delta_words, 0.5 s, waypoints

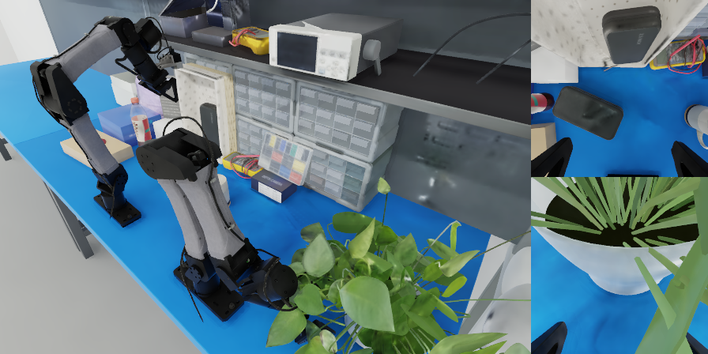R 131 622 378, 86 51 4, 3 3 -100, 92. L -333 353 996, 32 89 33, 73 -1 -69, 92. Camera 663, 0 57 82, 100 0 0

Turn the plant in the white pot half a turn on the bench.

R right 10 up 10 near 25 tipaway 1 ccw 19 tipright 11 close 1 L right 0
